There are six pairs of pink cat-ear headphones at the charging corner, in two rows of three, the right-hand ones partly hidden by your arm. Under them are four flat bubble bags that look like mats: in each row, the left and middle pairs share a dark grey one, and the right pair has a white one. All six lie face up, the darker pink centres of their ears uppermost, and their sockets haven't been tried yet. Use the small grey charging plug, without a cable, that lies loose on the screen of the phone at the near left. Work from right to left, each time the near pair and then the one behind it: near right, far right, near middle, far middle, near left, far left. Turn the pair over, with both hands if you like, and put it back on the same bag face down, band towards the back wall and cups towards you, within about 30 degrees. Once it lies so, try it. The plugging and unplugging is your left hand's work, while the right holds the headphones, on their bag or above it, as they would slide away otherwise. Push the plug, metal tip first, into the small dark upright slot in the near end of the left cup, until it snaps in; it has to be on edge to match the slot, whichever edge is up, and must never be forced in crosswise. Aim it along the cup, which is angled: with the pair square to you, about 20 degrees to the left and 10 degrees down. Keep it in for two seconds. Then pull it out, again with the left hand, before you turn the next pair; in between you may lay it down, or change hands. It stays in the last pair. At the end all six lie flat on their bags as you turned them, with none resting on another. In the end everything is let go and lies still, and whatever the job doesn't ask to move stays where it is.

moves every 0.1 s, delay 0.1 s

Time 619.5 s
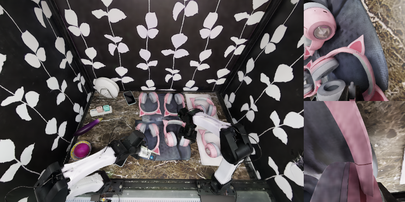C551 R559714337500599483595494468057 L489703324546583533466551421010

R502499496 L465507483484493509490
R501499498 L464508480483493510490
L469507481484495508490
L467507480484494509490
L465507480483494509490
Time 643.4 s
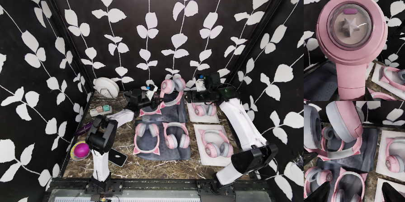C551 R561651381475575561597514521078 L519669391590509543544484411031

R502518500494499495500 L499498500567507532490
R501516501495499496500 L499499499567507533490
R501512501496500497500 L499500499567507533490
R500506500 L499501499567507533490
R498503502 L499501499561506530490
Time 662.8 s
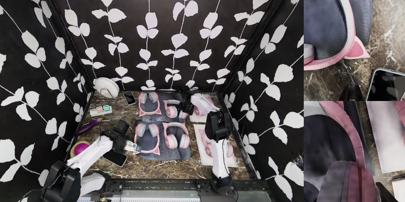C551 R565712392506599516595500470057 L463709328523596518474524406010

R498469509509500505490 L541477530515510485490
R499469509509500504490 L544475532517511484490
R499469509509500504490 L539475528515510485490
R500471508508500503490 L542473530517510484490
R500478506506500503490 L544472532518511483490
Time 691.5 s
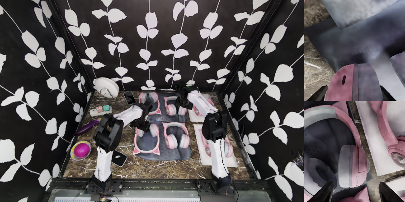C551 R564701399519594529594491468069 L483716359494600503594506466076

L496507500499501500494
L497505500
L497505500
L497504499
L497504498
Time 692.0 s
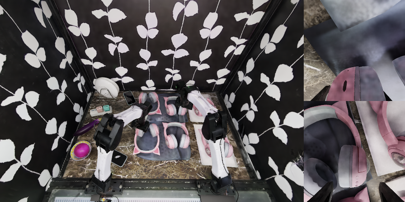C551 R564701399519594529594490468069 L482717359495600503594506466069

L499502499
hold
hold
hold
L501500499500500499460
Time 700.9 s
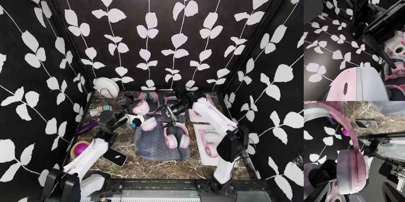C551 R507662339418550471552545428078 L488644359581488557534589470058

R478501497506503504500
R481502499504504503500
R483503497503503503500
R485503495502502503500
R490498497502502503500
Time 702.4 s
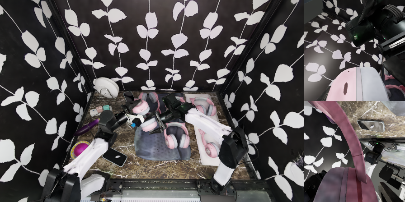C551 R494669336417549475550549429067 L488644359581488558534589470058

R500494497
R500494497
R500494497
R500495497
R500497498
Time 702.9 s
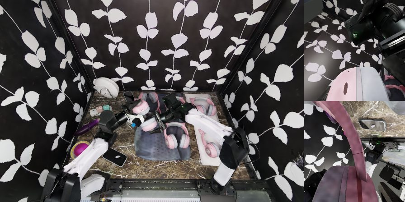C551 R494668336416548476549550429067 L488644359581488558534589470058

hold
hold
hold
R500501500500500500460
R500501500500500500460
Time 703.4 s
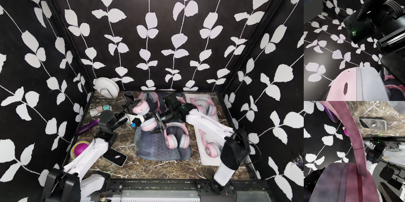C551 R494668335416548476549550429063 L488644359581488558534589470058

R500501500500500500460
R500500500500500500460
R500500500500500500460
R500500500500500500460
hold
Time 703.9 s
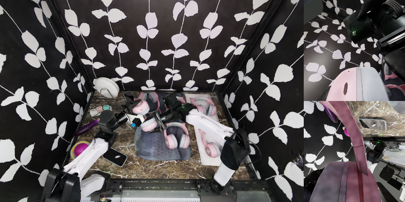C551 R494668335416548476549550429057 L488644359581488558534589470058

hold
L500500500500500500514
L500500500500500500514
L500500500500500500513
hold
hold
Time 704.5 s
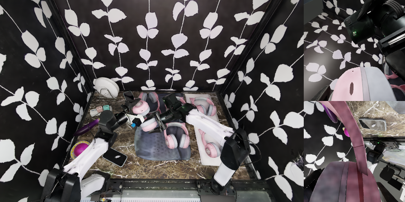C551 R494668335416548476549550428057 L488644359581488558534589470071

hold
L489502491
L478504483
L467506474
L464508469
R502500504 L468509469
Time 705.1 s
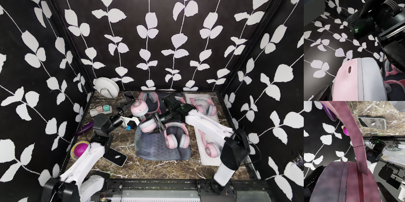C551 R493668334416548475550551430057 L480644355579487559535590473071

R503501504 L471515469495502502500
R503501505 L473521469491502503500
R502501504 L479523473489502504500
R501504499503499496490 L489539479480502506460
R501507496506496493490 L496551485472500508460
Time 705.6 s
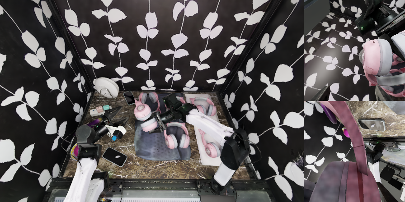C551 R495669335416549476549549428057 L466642344576486563534592480063

R504513495509494488490 L496559488468498509476
R505516496512492485490 L494556487468495511500
R505524494514490482490 L492556487468493512500
R507530492514489479490 L491557486467492512500
R509533492514489477490 L491558484467492513500
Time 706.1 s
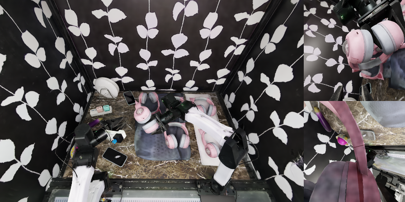C551 R498673335426564479560547435057 L463654339572512568525587458030

R511532494514490476490 L491557482468492513500
R512531495515490476490 L492555480469493513500
R512530496515490476490 L491554480469492513500
R512530496515490476490 L490552479469492513500
R512530497514490476490 L489550478470492513500
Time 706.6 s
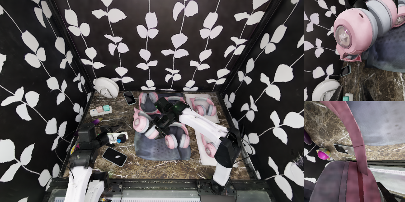C551 R504684332452587485579535450057 L459669334558546567519572433030

R513529498514490476490 L488548478470492513500
R513529499514490476490 L488547477471491514500
R514528500515491475490 L489546477471491513500
R514528499515491475490 L488544476471490513500
R515528500515491475490 L486542476471489513500
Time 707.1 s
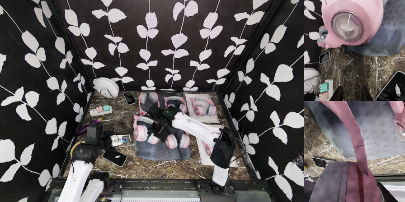C551 R508692330476597494590520462057 L456681330543570556516555418030

R516528500515491474490 L486541476472489513500
R517530500514492475490 L486539475472489513500
R518531500513493475490 L486538474472489513500
R517537500510494478490 L486537474473490513500
R515539502508496482490 L487533475475491512500
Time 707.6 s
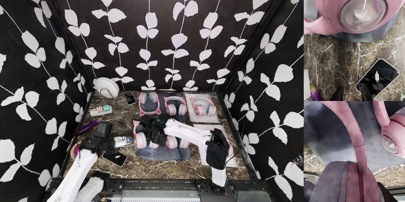C551 R511700329500600508596503473057 L453694325525590536520532407030

R512534502506497486490 L490525477480492509500
R508529504505498491490 L491522477481493508500
R504524504505498494490 L492520477482494507500
R503522503504498495490 L492521477482495507500
R503520502503498495490 L494517477484496506500
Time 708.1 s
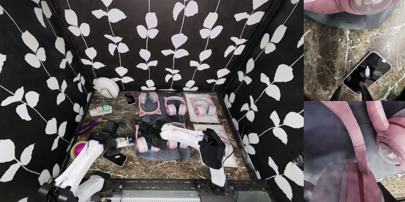C551 R514709329509599512596494474057 L450702322511597520526516405030

R502515501503498495490 L495515478485497505500
R503512500502498494490 L495514477486497505500
R504510500502498494490 L494514477485497505500
R505510500502498494490 L494514477485498505500
R505509500502498494490 L494514476485498504500
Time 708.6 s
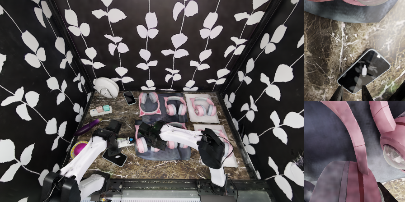C551 R514711330509599513597495474057 L449706321505599511530509405030

R505509500502498494490 L496511477487499503500
R505508499501498494490 L497508479489499502500
R504505499501499496490 L497506479490500502500
R503502500 L497506479490500502500
R502499500 L497506479490500502500
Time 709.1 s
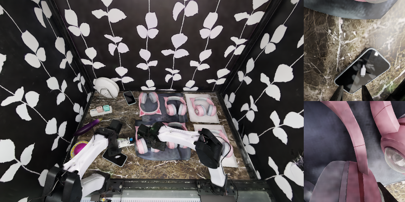C551 R514714330513598515597491476057 L448707321503600509532508405030

L498506480490500501500
L498506481491501501500
L498504484493501501500
L499503488495501500500
L500502493497500499500
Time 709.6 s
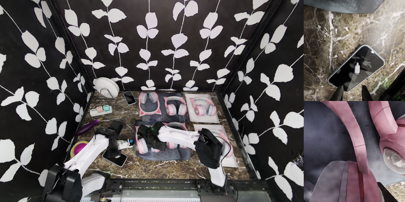C551 R514714330513598516597491476057 L448708317501600503531502405030

L501501497
hold
hold
hold
hold
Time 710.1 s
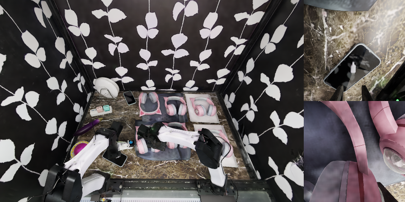C551 R515714330513598516597491476057 L448709315502600500531499405030

hold
hold
R500504499 L500509502501501500500
R500508500 L499518501501502500500
R500511500 L499523502
R497510502 L500522505502503500500
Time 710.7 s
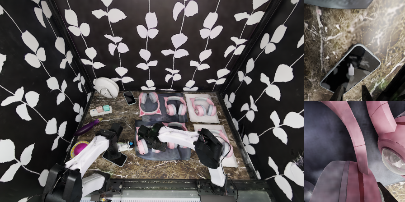C551 R516715329515598515596489476057 L447713313502600498530498405030

R495509502 L501517509503502500500
R494508503 L501514509503502500500
R495509503 L500512509503502500500
R496509502 L499511507
R496509502 L499508506
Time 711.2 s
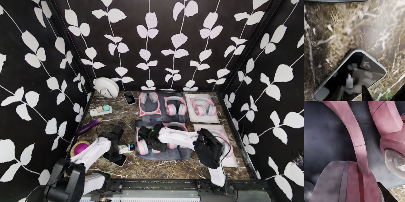C551 R516717329514598515597490476057 L447718314502600499528498404030

R497508502 L499505506
R497507502 L499502506
R497507501499500500514 L499501505
R497506501499500500514 L499501503
R497506501499500500513 L499501503
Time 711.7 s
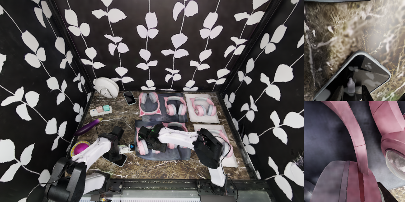C551 R515717329513598516597491476063 L448720315502600500528499404030

R498506501 L499501503
R498505501 L499500502
R498505501 L499500502
R499504500 L499502501
R500504500 L499505501
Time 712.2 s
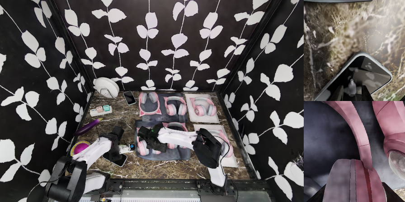C551 R515718329513598515597491476069 L448720315502600500528500404030

R500503500 L499507500
R500503499 L498508499
R500503499 L498506500
R500503499 L499503501
R501503500 L498503500
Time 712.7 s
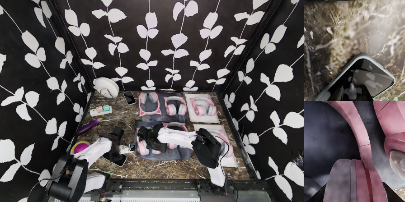C551 R515718329513598515597490476069 L448722315502600500527500404030

R501503500 L498503499
R500503500 L498503499
R500503499 L498503499
R500503499 L498503499
R500502499 L498503499
R500503499 L498503499
R501503500 L498503499
R501502500500500500460 L498503499500500501484
R501502500500500500460 L499503499500500501484
R498502500500500501460 L499503497499500500491
R498502500501500501460 L499502497
R498502500501500501460 L499502497
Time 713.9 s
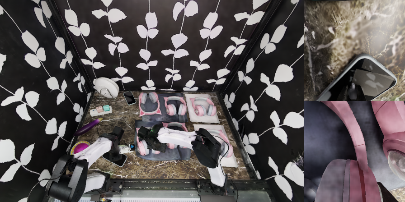C551 R515718329514598515597489476057 L447722316502600501527500404015

R498502500501500501460 L499502497
R499502501 L499502497499500501495
R499502501 L499502497499500501495
R499502501 L499503497
R499502501 L499502497
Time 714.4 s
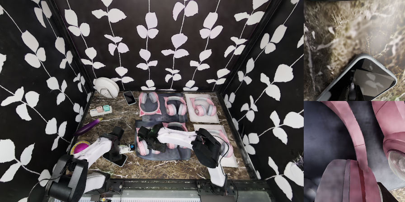C551 R515718329514598515597490476057 L447722316502600501527500404011

R499502501 L499502497
R499502501 L499503497
R499502501 L499502497499500500488
R499502501 L499502497499500500488
R499502501 L499502497499500501490
L499502497499500501490
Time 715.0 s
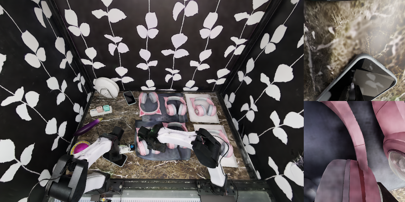C551 R515718329514598515597490476057 L447722316502600501527500404010

L499503497499500501490
L500488497
L500474497
L508461496504503499490
L516452497510506497490
L515461494509506497490
L519468489509507497490
L523473488511509497490
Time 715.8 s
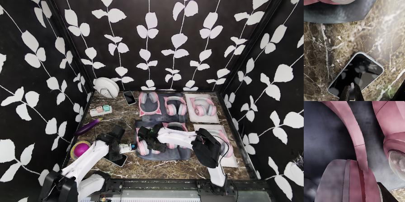C551 R515718329514598515597490476057 L451711315505599510520509403010

R499489500 L531470488516512495490
R499477500 L532467490520511494490
R500462501 L528470492519508494490
R500448501 L525472494517506495490
R502447500500500502490 L519477498514503495490
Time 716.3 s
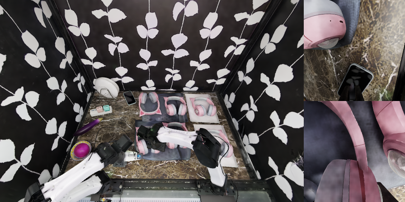C551 R514715330514598515597490476057 L463703309515595527499527404010

R515446499500496505490 L521474499516504494490
R525444499500492508490 L524470500518505493490
R526446499500492509490 L523470501517504492490
R530446503501490513490 L527467502518504490490
R532453502501486515490 L531463502520506488490
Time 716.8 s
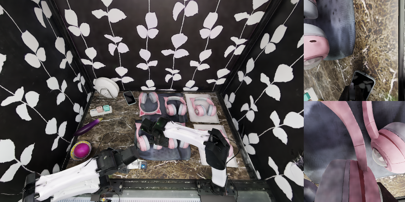C551 R517702332507599515598496481057 L470698306522590539486542410010

R535458501501483517490 L537459499523509487490
R531456503502482519490 L539456500524509486490
R522457504503482521490 L540455500524508485490
R517459503504482520490 L540453500524508484490
R509469499503486515490 L540454499523509484490
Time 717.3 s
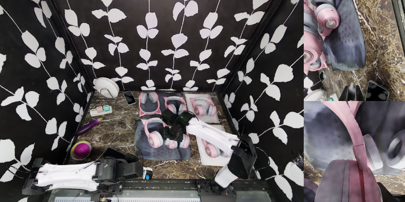C551 R532693335489599513599512494057 L482690302537576553473563427010

R501476496503489511490 L541452498523510484490
R496481494503492508490 L541451497523512484490
R495482494503494507490 L541451496522512485490
R496482496503496507490 L531458498517508486490
R497481496504497507490 L528462498515507488490
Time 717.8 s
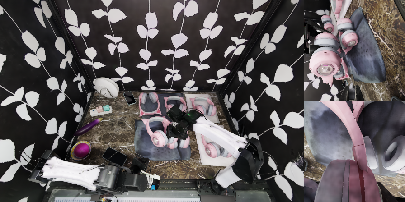C551 R534690335482598511598518502057 L495682300554558561468581451010

R497483497504498506490 L524465497513507488490
R498487498503499504490 L523468496513507489490
R498494500 L519473496510506490490
L517475496509505491490
L515476496507504492490
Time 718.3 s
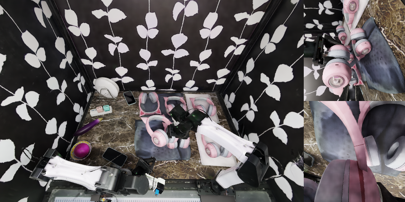C551 R534686334476596514597523505057 L502675300563546563469589466010

L513478496506504492490
L512479496506503492490
L511479496505503492490
L511479496505503492490
L509481497504502492490
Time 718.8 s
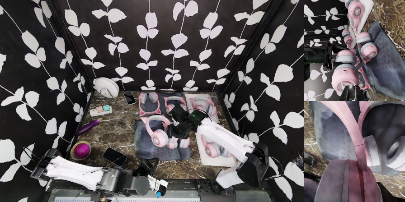C551 R534686334476596514597523505057 L506672299568540562469592476010

L506483498502501492490
L504485498501500493490
L504485498500500493490
L503486498500500493490
L503486498500500493490
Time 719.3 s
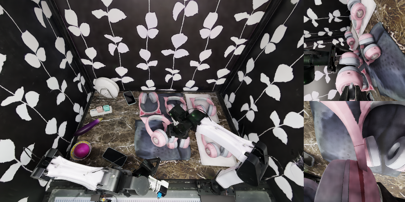C551 R533686335476596514597523505057 L507671299569537562469593478010

L502488499500500494490
L501490500499499496490
L500493500499499497490
L500496500
L500496500
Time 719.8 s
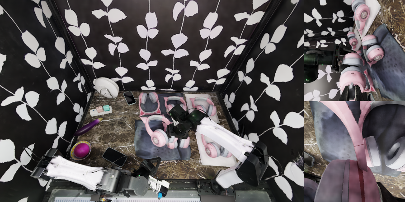C551 R533686335476596514597523505057 L508669298570534562473594478010

L500496500
L500496500
L500497500
L500498500
hold
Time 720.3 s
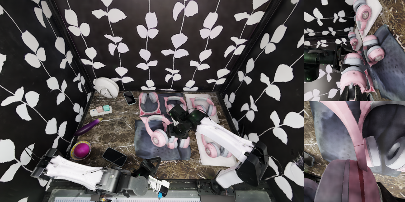C551 R533686335476596514597523505057 L508668298571534562475594477010

hold
hold
L508505506500502500490
L516508512500504500490
L525512517500507499490
L528517515500509500490
